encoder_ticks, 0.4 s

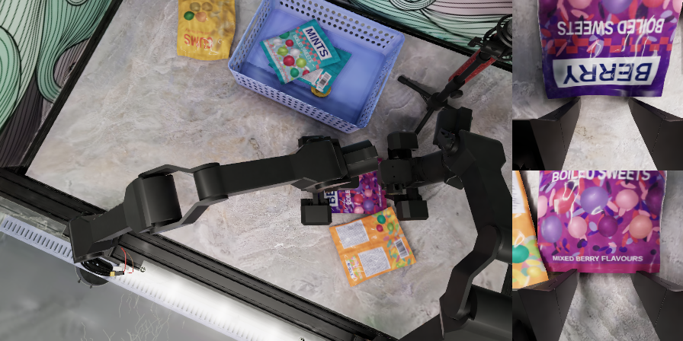R joints 6 124 88 -61 -14 -111, 370 -229 14, -14 23 -96, 90 43 -2, 61. L joints -51 136 109 -56 3 14, 295 -76 13, 4 -12 -99, -91 -41 1, 59. Camera 148 -1 761, 17 8 -98, 40 -92 0
2112,3460,3053,1357,1890,788,61,1463,3594,3288,1407,2080,2213,59

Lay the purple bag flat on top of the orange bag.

2113,3468,3063,1346,1884,783,62,1461,3599,3299,1412,2078,2206,59
